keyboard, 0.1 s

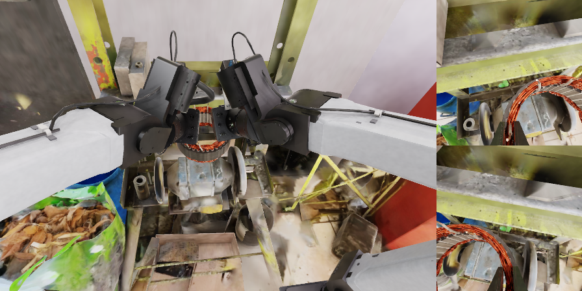R 42 368 406, -23 63 74, 95 -2 32, 11. L -61 370 390, 6 62 78, 100 1 -8, 10. Camera 1374, 5 75 66, 100 -7 0

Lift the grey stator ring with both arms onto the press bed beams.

R> r11 w2 i1 j1 x11 L> r11 w2 i1 x10
